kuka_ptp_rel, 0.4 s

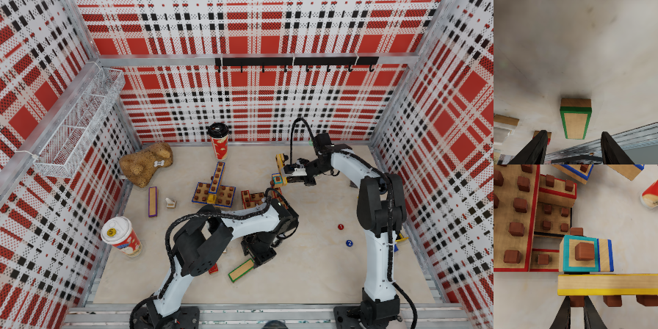R joints 10 128 104 -49 -40 -90, 462 -112 101, 11 67 -73, 94 17 29, 13. L joints -56 122 89 -77 0 -1, 173 43 44, -19 29 -94, -82 -57 -1, 50. Camera -122 57 899, 64 0 -77, -1 -100 -1

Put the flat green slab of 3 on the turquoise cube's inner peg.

R: GRIP(0.0)
L: PTP_REL {A1 0.05, A2 0.86, A3 -1.16, A4 1.99, A5 -0.03, A6 0.02}
L: GRIP(49.4)
